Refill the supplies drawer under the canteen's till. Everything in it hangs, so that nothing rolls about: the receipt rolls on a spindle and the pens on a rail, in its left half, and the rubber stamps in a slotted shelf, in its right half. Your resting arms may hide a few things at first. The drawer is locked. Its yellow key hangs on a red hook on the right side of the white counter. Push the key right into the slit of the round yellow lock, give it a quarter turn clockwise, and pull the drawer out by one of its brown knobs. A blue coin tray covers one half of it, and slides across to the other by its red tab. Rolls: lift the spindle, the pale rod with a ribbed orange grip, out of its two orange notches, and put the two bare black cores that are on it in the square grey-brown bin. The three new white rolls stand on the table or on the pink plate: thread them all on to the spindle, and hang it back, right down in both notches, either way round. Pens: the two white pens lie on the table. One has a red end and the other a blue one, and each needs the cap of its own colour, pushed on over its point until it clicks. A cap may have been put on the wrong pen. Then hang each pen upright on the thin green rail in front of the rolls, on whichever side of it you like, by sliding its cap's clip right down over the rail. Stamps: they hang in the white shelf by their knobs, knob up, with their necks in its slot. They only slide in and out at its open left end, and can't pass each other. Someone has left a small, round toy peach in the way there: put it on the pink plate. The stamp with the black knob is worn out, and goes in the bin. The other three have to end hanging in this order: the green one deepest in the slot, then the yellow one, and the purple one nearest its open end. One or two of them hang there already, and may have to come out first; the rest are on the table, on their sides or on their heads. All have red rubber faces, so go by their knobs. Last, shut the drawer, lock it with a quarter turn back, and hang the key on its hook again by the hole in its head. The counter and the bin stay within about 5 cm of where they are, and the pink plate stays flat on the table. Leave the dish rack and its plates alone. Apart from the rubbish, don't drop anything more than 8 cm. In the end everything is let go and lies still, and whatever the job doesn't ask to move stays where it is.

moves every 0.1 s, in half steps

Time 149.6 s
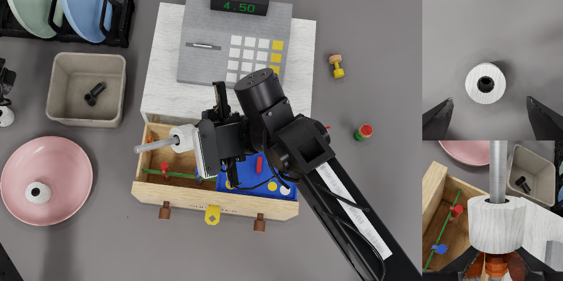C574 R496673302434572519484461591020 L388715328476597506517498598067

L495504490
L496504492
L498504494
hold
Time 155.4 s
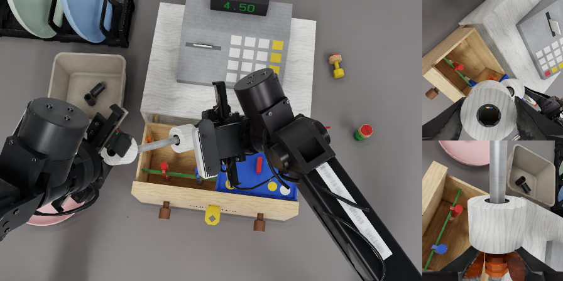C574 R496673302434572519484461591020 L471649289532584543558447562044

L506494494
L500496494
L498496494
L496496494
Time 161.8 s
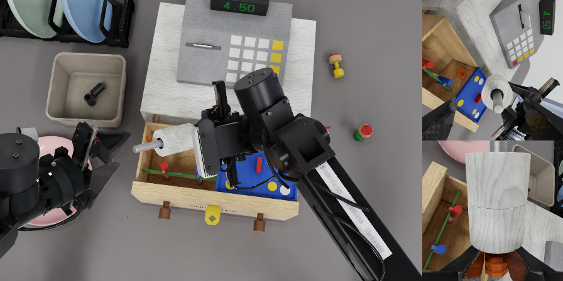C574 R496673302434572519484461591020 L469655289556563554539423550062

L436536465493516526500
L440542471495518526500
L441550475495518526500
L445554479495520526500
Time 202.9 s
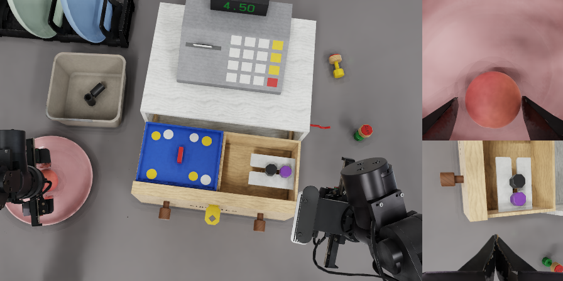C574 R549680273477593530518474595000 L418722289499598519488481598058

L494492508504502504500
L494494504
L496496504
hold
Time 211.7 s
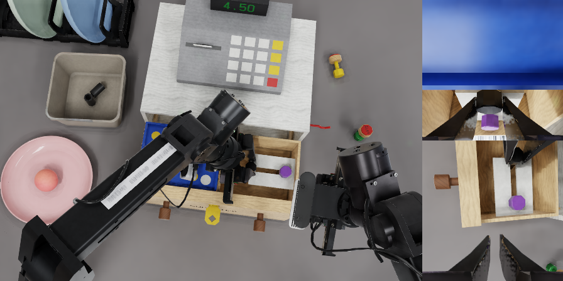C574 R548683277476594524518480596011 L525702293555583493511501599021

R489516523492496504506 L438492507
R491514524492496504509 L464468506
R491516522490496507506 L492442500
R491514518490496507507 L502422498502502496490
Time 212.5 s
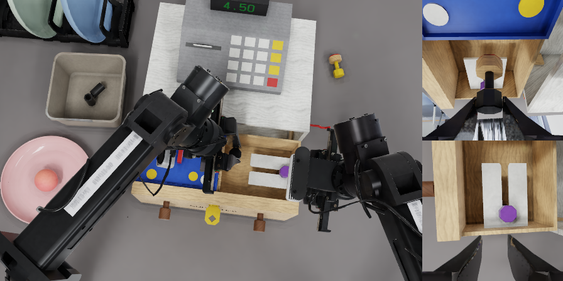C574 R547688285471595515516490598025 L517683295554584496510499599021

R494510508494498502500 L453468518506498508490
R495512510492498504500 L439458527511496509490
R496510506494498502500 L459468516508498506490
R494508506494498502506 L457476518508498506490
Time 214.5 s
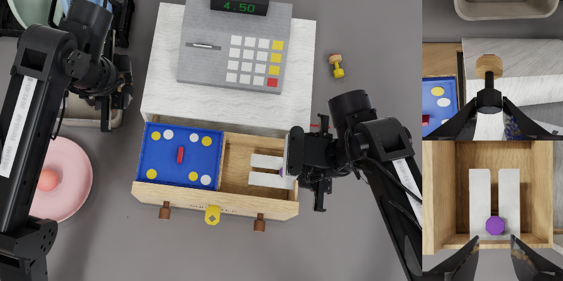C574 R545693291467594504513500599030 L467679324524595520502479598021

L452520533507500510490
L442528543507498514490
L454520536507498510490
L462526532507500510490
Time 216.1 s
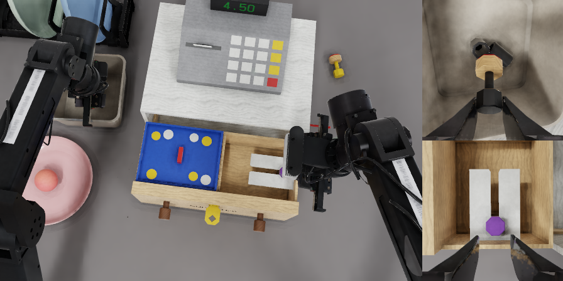C574 R545693291467594504513500599030 L445709337502597523503477597021

L499506512506500500490
L499504510
L498506508
L498508508
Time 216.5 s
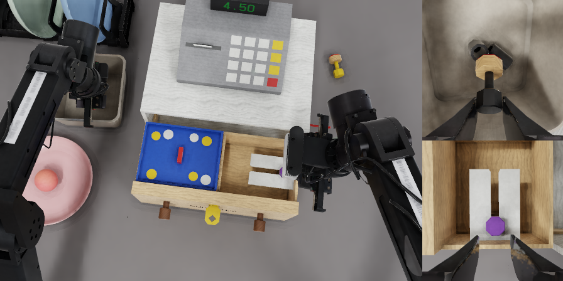C574 R545693291467594504513500599030 L445711338502597524503476597021

L498512508
L496512506
L494510506502500500525
L492508504500500502525
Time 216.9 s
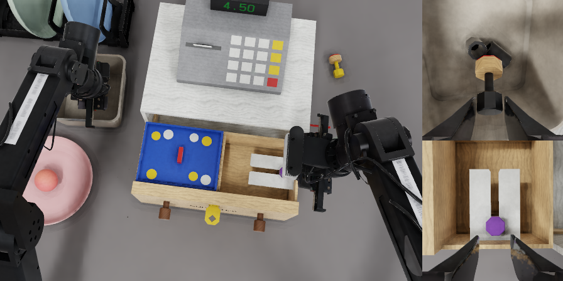C574 R545693291467594504513500599030 L446712338502597525503475597033

L492506504500500502520
L498500504
L500498504
L500498504
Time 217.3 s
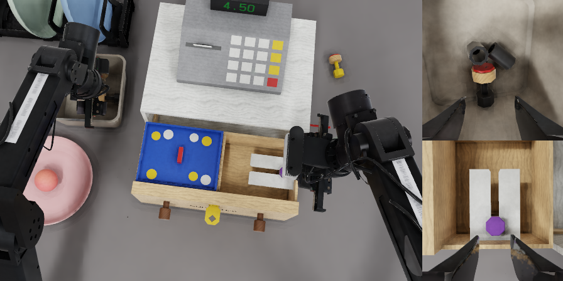C574 R545693291467594504513500599030 L445713338502597525504475597045

L500498504
hold
hold
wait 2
R494516502 L500480500
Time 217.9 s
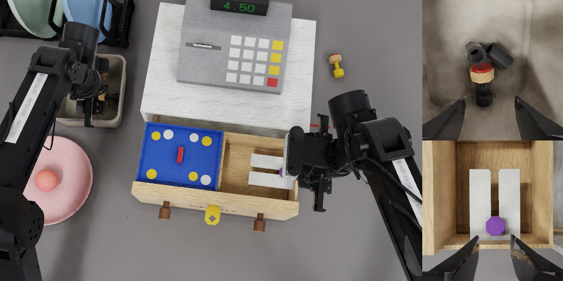C574 R544693291467594504513501599030 L445712339502597525504475597045

R490528503 L500464500
R488532505 L498460496
R494518506 L498478492
R494514508 L500484492
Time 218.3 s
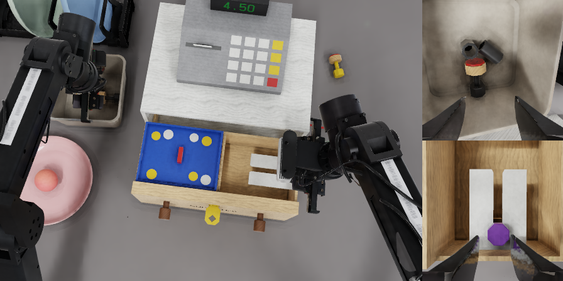C574 R543698290467594503512501599030 L445706339502597526504474596045

R494514506 L500482494
R494516504 L500480496
R496514504 L500486494
R496512506 L502490494
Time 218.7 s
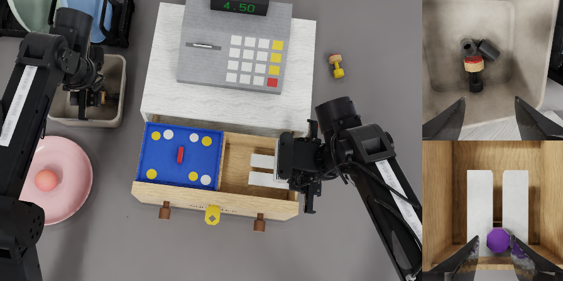C574 R542700291466594503512501599030 L445702339502596526504474596045

R496512506 L502488494
R496514504 L500486494
R496510504 L502490494
R498504504502500500470 L502498494
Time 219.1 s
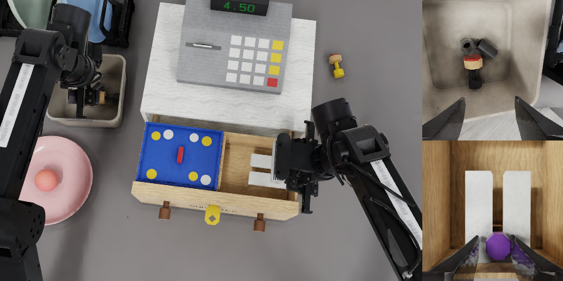C574 R541702291466594504512501599026 L445700339502596526504474596045

R500502504502500500470 L502502496
R500502502500500500479 L502504496
R502502500500500500479 L502502496
R502502500500500500479 L502502496
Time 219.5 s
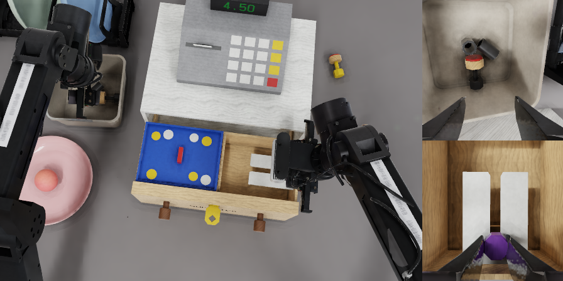C574 R541702291466594504512500599021 L445700339502597526504474597045

hold
hold
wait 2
R482496503
R462492506
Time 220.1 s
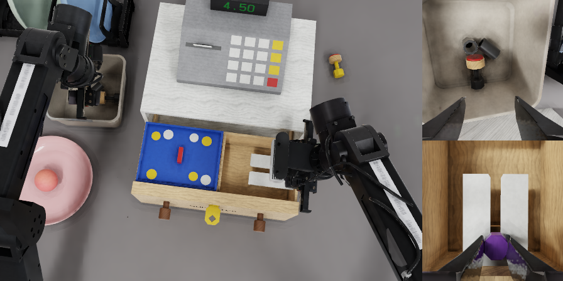C574 R539702291466594504511500599021 L445700339502597525504475597045

R442492507
R438492509
R436494511
R436494511
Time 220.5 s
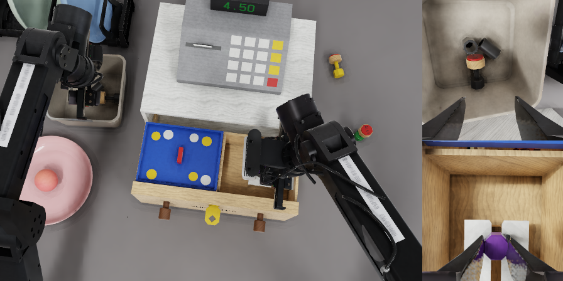C574 R528702293467594503511501599021 L445700339502597525504475597045

R436494511
R435494511
R452486508
R472476507
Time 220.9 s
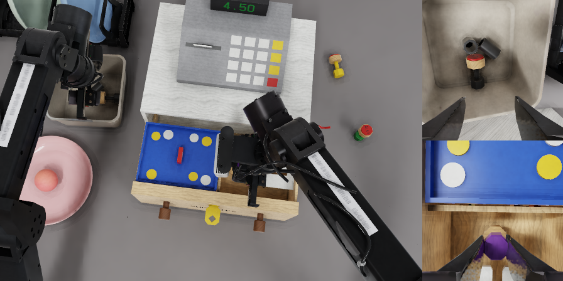C574 R517701294466594503511501599021 L445700339502597525504475597045

R492436506
R500404504
R528414495
R555446485
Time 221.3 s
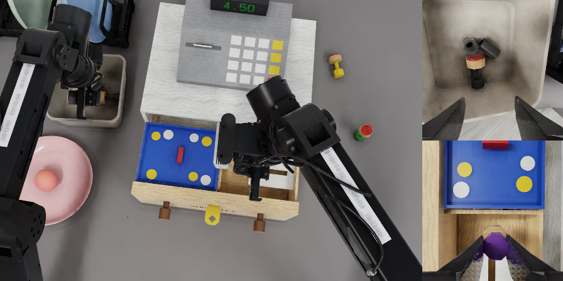C574 R519687294466594504512500599021 L445700339502597525504475597045

R565464485
R566462491
R567464488
R567468485
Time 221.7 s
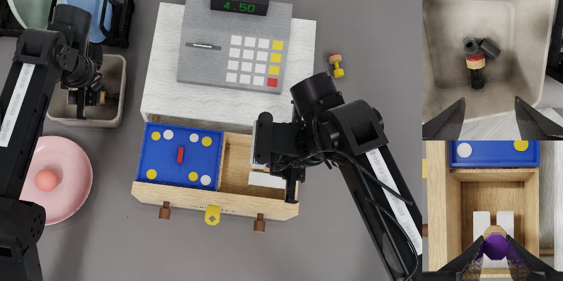C574 R533682292467594504513501599021 L445700339502597525504475597045

R543478488
R546486490
R557490487
R575490486
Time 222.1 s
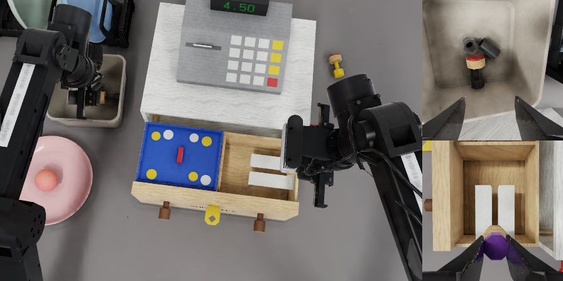C574 R544680291467594504513501599021 L445700339502597525504475597045

R546490490
R538508492
R544526490
R562534493
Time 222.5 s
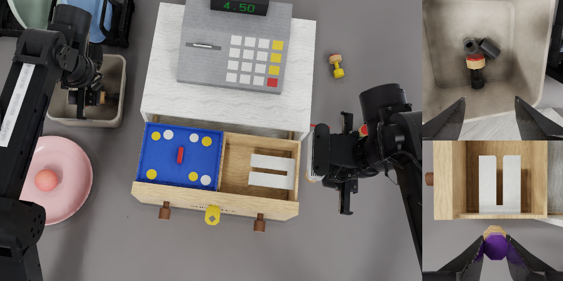C574 R554684288467594502513503599021 L445700339502597525504475597045

R538516500
R524524501506496502490
R522542499504496504490
R530558500
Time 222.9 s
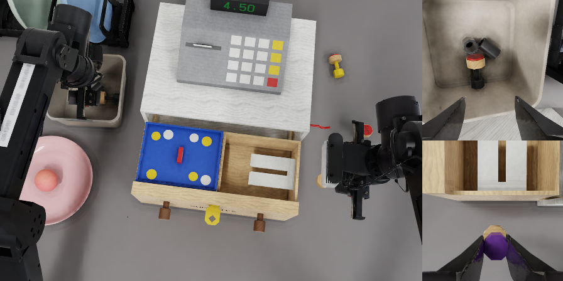C574 R561693287467594501512503599021 L445700339502597525504475597045

R520534505
R512534507508498502490
R510550503506498502490
R514562503
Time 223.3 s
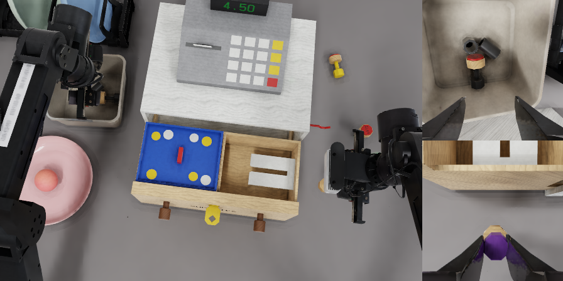C574 R564703286467594502512502599021 L445700339502597525504475597045

R510538507
R505532510
R500532508
R498532506
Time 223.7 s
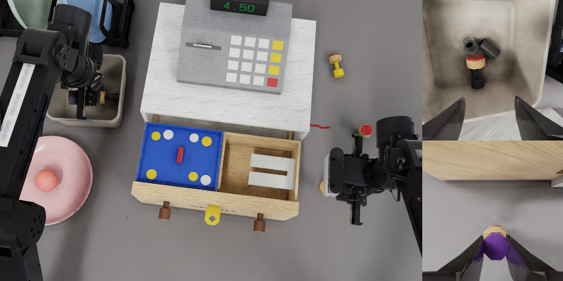C574 R566711287467594503513501599021 L445700339502597525504475597045

R498524506
R498518506
R498514506
R498512504
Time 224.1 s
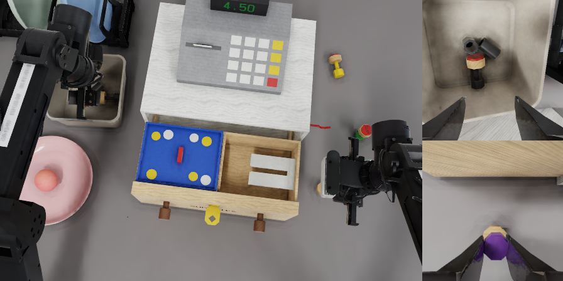C574 R566715287467594503512501599021 L445700339502597525504475597045

R498512504
R496512504
R496512504
R498506504
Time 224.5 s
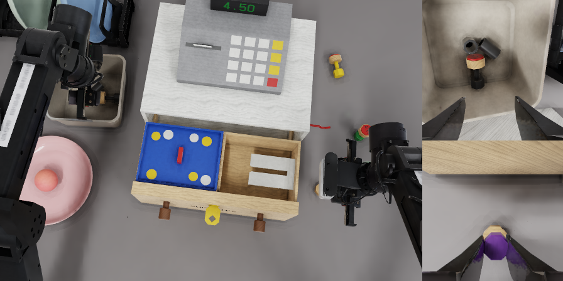C574 R566718287467594503512501599021 L445700339502597525504475597045

R498500504502500502514
R496498502502500502513
R496498502502500502511
R498494504
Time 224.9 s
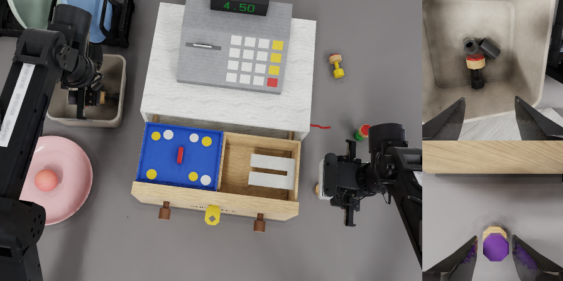C574 R566719287467594504512500599033 L445700339502597525504475597045

R498494504
R498494502
R498496502
R500496502
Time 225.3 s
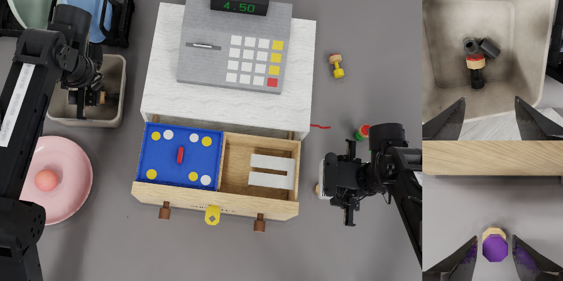C574 R566718287466594504512500599033 L445700339502597525504475597045

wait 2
R512460499
R524422497
R537432516498502498500
R544468534494504496500
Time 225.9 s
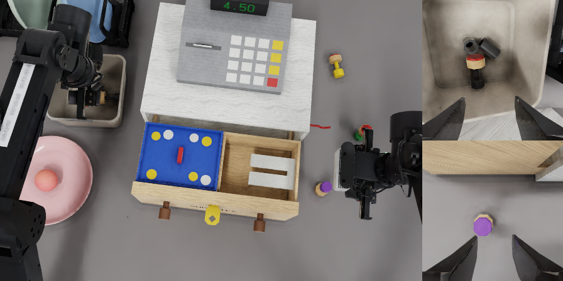C574 R570706291466594507514498599033 L445700339502597525504475597045

R538498532494506496500
R540506536494506494510
R545508548496506492510
R545510548496506492506
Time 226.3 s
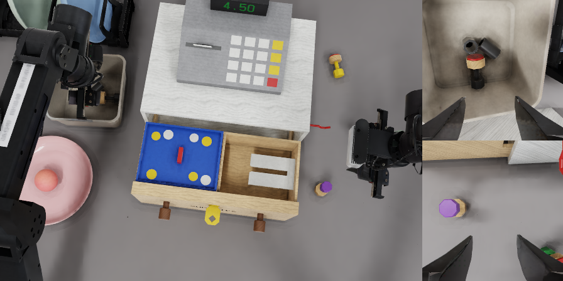C574 R578706300469595507518499598042 L445700339502597525504475597045

R547510548496508492508
R547510548496508494507
R542512544496506494500
R527512525494504494500
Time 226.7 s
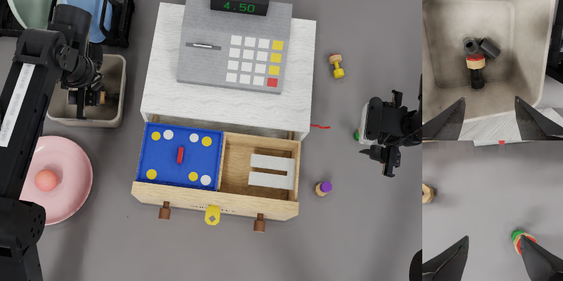C574 R586707310472595509523498597049 L445700339502597525504475597045

R523512519494504494500
R525510519494504496500
R523512519496504496500
R519512513494502496500
